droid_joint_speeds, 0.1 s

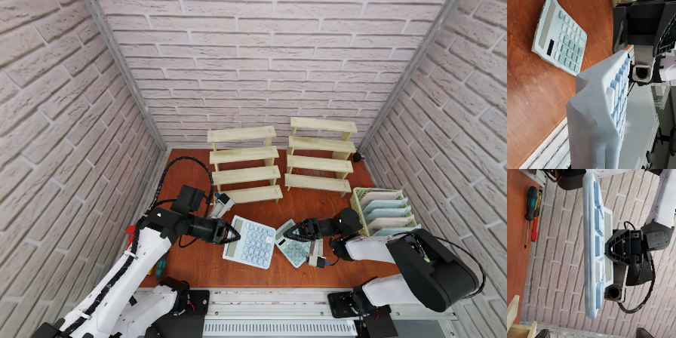R joints 17 88 17 78 -78 -98, 174 -59 186, -19 98 3, -24 -8 97, 50. L joints -19 59 52 -58 53 -11, 154 111 213, -3 -83 -55, -32 -51 79, 16. Camera -48 60 799, 63 0 -78, 0 -100 1

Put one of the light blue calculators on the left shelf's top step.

[0.49, 0.01, 0.12, -0.25, 0.52, -0.13, 0.46, 0.01, -0.13, -0.15, 0.10, 0.01, -0.08, 1.00]
